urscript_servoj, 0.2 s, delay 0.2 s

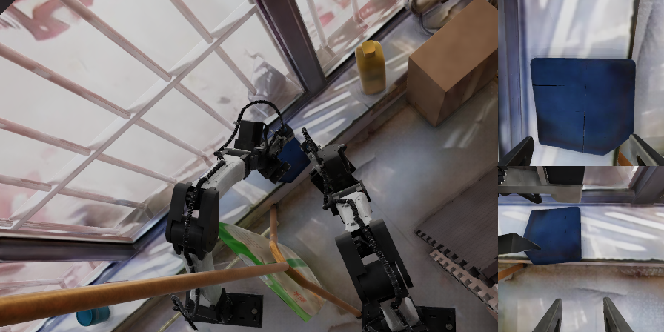R joints 24 113 51 9 -12 -15, 383 -19 126, 45 43 -78, 69 -73 -1, 40. L joints -10 129 71 -18 10 33, 413 124 61, 20 -20 -96, -70 -71 0, 90. Camera 154 -202 1429, 16 28 -95, 4 -96 -28
servoj([0.4194, 1.9736, 0.8971, 0.1493, -0.2124, -0.2630]) # right
rq_move(148) # right
servoj([-0.1808, 2.2457, 1.2435, -0.3226, 0.1671, 0.5716]) # left
rq_move(11) # left

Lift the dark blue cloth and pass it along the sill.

servoj([0.4226, 1.9706, 0.8939, 0.1674, -0.2070, -0.2564]) # right
rq_move(146) # right
servoj([-0.1894, 2.3680, 1.2519, -0.2189, 0.1691, 0.5804]) # left
rq_move(13) # left
